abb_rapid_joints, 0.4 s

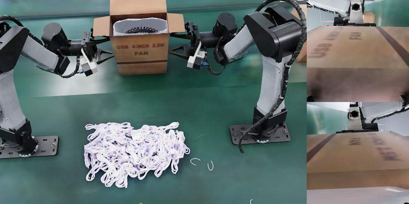R joints 20 117 43 75 -72 -88, 312 -117 139, -4 100 0, 2 0 100, 88. L joints -22 118 44 75 70 88, 314 103 136, -3 -100 1, -1 -1 -100, 85. Camera -235 -30 809, 43 -1 -90, -6 -100 -2
T_ROB_R: MoveAbsJ [19.8,117.0,42.9,75.4,-72.4,-87.7], vmax, fine, tool0;
T_ROB_R: g_MoveTo 88.1;
T_ROB_L: MoveAbsJ [-22.0,118.0,44.3,74.9,69.8,88.3], vmax, fine, tool0;
T_ROB_L: g_MoveTo 84.8;

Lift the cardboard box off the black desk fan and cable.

T_ROB_R: MoveAbsJ [19.8,116.4,42.9,76.1,-70.3,-87.4], vmax, fine, tool0;
T_ROB_R: g_MoveTo 87.2;
T_ROB_L: MoveAbsJ [-21.2,116.4,43.9,73.7,69.0,88.8], vmax, fine, tool0;
T_ROB_L: g_MoveTo 85.7;
